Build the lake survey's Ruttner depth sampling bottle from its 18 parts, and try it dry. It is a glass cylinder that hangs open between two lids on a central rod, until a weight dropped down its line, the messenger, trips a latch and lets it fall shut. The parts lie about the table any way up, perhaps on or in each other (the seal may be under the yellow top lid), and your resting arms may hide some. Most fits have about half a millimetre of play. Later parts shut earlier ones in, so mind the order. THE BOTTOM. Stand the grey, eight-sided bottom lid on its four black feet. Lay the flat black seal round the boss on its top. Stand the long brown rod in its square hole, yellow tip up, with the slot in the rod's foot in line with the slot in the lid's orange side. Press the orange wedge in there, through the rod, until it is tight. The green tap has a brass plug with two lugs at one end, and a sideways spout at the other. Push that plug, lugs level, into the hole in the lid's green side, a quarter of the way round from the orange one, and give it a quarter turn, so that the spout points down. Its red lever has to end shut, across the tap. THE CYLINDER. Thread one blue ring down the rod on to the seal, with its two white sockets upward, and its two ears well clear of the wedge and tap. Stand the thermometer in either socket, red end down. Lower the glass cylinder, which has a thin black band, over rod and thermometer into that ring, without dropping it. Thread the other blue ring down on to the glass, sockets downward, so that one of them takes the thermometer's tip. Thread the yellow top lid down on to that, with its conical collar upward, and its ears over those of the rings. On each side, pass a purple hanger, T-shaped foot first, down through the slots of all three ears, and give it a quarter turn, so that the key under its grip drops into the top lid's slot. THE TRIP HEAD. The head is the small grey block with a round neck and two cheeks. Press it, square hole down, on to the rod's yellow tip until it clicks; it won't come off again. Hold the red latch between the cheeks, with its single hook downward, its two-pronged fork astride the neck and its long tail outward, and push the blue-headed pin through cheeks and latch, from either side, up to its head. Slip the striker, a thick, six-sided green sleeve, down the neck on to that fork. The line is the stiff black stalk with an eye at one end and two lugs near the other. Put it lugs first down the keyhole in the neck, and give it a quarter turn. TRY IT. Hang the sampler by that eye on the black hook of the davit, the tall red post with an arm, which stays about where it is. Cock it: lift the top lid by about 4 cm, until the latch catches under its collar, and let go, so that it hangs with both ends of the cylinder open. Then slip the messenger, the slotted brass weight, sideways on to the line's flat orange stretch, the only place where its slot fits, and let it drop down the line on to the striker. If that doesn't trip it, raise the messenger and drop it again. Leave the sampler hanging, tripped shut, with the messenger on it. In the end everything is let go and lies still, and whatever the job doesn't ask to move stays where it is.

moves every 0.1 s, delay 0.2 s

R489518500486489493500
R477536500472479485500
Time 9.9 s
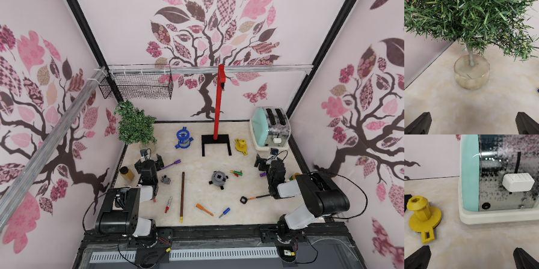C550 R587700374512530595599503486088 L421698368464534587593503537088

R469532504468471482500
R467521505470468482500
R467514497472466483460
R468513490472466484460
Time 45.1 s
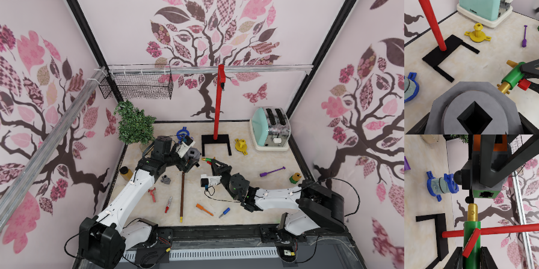C550 R509672349449505586515402515017 L484668351563558552562503421078

R498493500 L499504499
R499497500 L499503499
L500502499
hold
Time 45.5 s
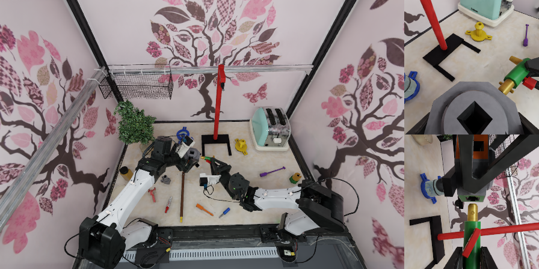C550 R508669349449502586518402513017 L484669351562559552562503422078

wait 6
R498502500
R497503500500499501490
R497502500
hold
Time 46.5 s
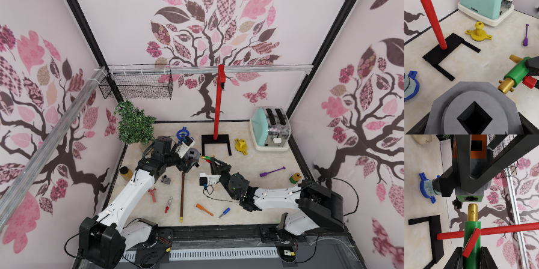C550 R508669349449502586517402512017 L484669351562559552562503422078

R499498500
R500497500
R500498499
hold
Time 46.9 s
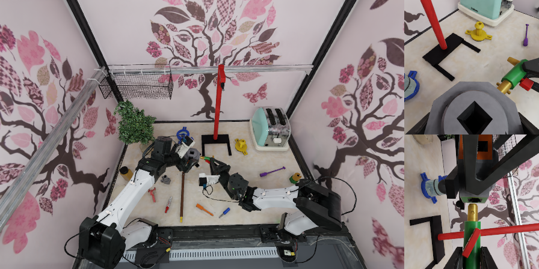C550 R508669349449502586517402512017 L484669351562559552562503422078

hold
hold
hold
hold
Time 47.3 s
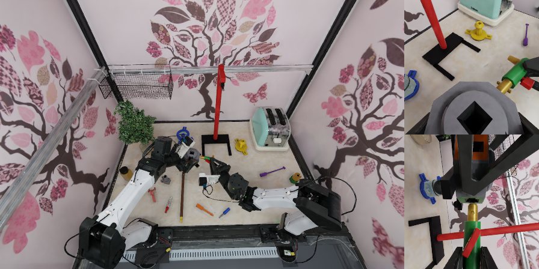C550 R508669349449501586518402512017 L484669351562559551562502422078

hold
R501501500499499500490
hold
hold
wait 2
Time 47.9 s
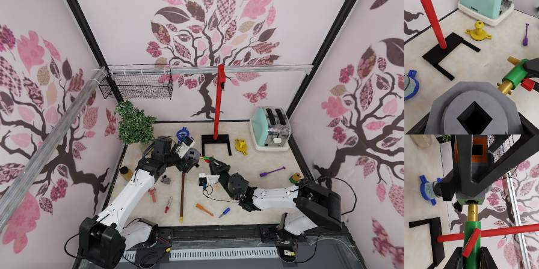C550 R507669349448501586519403513017 L484669351562559551562502422078

hold
hold
R501502500
R501503500
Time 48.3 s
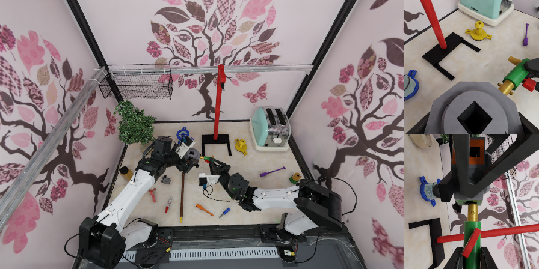C550 R507668349448501585519403513017 L484669351562559551562502422078

R501503500
hold
hold
hold
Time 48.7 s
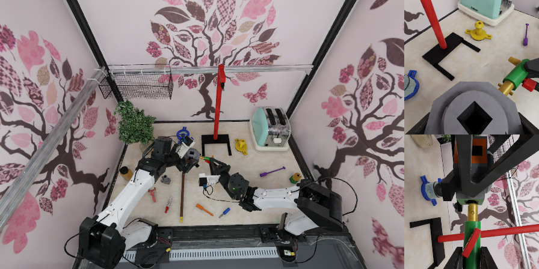C550 R507669349448502585518403513017 L484669351562559551562502422078

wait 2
R497499500
R494498500
R491498500
R492498501
R492497502
R493498501
R493499501
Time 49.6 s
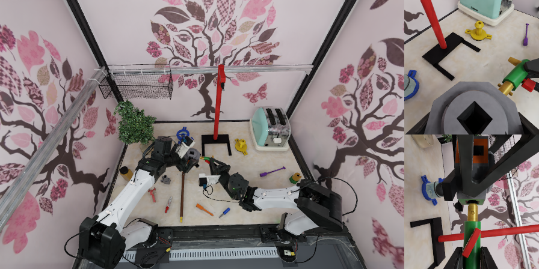C550 R507669349448502585518403513017 L484669351562559551562502422078

R493500501
R493499501
R495500501
R498500501
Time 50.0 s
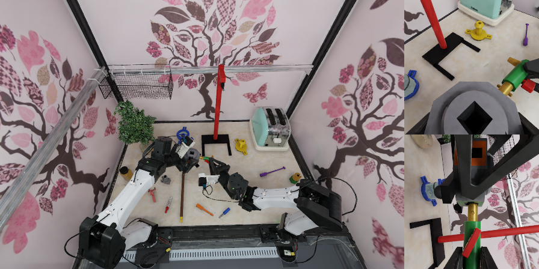C550 R506669349448502585518403513017 L484669351562559551562502422078

hold
hold
R497499501
R494498502
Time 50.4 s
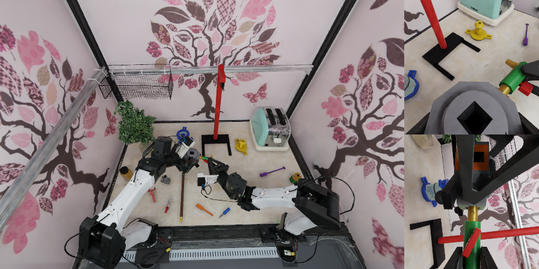C550 R506669349448502585518403513017 L484669351562559551562502422078

R493498502
R493498501
R493498501
R492498501
